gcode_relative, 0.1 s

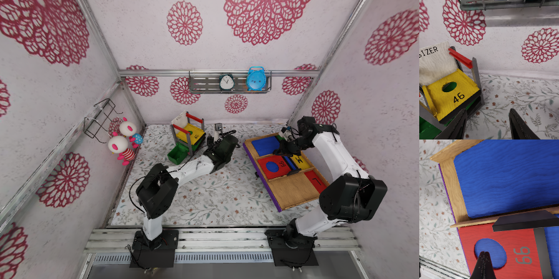R 348 -293 189, 23 35 -91, 2 -94 -35, 0. L 443 33 229, 95 20 -24, 19 -98 -7, 54. Camera -61 61 800, 64 0 -77, -1 -100 0

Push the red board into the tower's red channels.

T1 G91 G1 X-0.4 Y-8.3 Z-0.1 A-1.2 B0.2 C0.3 S0.0
T2 G91 G1 X4.3 Y0.2 Z-0.8 A-0.8 B0.3 C0.6 S55.0
